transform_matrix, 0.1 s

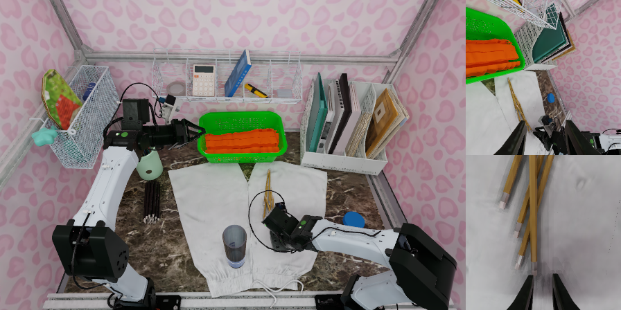R 202 -122 25, 35 5 -94, 17 -99 1, 22. L 397 140 348, 39 -86 -33, -41 -49 77, 42. Camera -128 40 876, 64 0 -77, 0 -100 -1
right matrix: 0.922 0.167 0.350 0.202 0.160 -0.986 0.048 -0.122 0.353 0.012 -0.936 0.025; gripper: 0.022
left matrix: 0.821 -0.413 0.394 0.397 0.167 -0.485 -0.858 0.140 0.546 0.770 -0.329 0.348; gripper: 0.042

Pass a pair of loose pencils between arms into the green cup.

right matrix: 0.927 0.047 0.371 0.212 0.044 -0.999 0.015 -0.110 0.372 0.002 -0.928 0.052; gripper: 0.039
left matrix: 0.826 -0.411 0.387 0.397 0.160 -0.487 -0.859 0.139 0.541 0.771 -0.336 0.344
